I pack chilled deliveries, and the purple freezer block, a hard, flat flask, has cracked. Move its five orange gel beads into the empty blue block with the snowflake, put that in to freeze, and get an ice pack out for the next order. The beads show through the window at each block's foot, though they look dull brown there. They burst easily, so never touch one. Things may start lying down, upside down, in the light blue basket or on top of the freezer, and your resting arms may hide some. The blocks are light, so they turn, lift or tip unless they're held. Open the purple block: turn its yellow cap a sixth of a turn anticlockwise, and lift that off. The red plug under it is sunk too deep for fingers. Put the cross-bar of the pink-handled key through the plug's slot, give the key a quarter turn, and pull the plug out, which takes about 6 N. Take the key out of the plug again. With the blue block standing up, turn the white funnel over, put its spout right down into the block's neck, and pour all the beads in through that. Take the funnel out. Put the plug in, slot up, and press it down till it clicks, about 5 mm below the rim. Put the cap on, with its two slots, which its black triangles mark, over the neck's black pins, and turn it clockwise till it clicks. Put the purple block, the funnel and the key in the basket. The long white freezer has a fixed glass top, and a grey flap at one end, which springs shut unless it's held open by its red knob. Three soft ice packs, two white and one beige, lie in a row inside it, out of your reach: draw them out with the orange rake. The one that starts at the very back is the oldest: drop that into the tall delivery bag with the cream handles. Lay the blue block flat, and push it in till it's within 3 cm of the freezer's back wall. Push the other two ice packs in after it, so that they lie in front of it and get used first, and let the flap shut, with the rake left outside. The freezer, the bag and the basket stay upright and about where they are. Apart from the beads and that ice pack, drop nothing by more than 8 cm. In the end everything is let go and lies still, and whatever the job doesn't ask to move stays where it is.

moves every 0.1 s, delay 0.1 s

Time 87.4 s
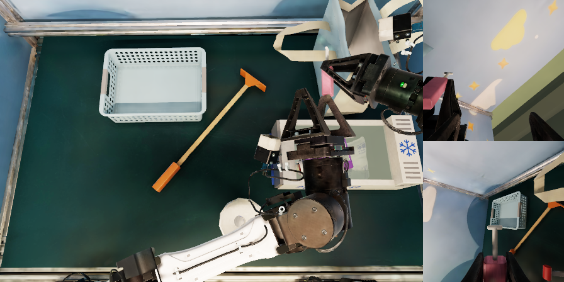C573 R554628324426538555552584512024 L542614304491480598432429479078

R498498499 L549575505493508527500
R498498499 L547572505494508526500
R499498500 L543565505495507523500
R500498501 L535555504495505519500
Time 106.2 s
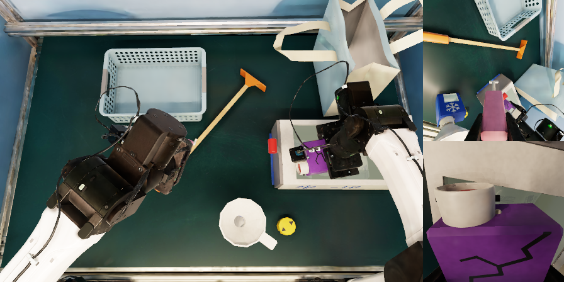C573 R575693299500600502483498599080 L487653291530585543536448577023

R487474500500501506490 L486511489491497502490
R476472503501500510490 L492512497495497502490
R463484505502498516490 L493509501498497502490
R454495506501497520490 L493509502499497502490
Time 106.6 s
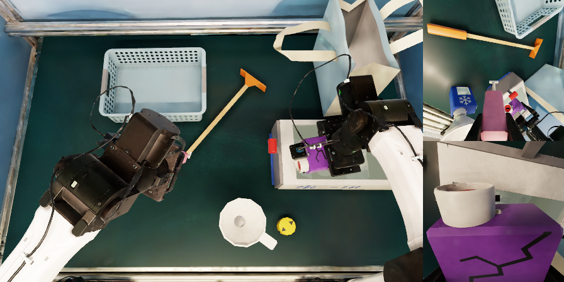C573 R572687299496600503482497598080 L485654287530589535536456582023

R455502507501497520490 L492508503499497503490
R452504508501497521490 L492506503500497503490
R449505509501496523490 L492505504500496503490
R454504507501497521490 L492505504500496503490
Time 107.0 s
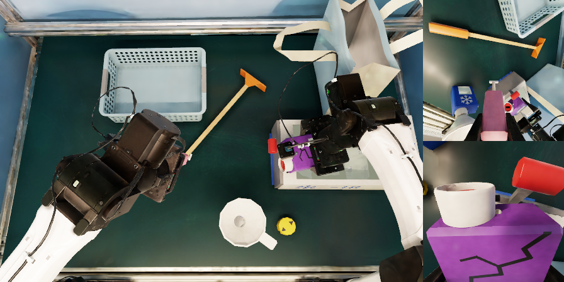C573 R560688300481598501478494597080 L485655287530589534536457582023

R450503508500496523490 L493505504501497503490
R436501509500494529490 L494504503501497503490
R430501510500493531490 L496503503
R416499513500490537490 L498499503
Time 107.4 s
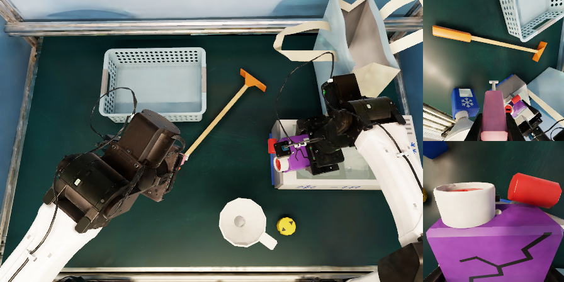C573 R559689300478598501479495598080 L484657287527590534535458584024

R416498512501489537490 L499499502
R417497511501489537490
R418495509502489536490
R418493508503489536490
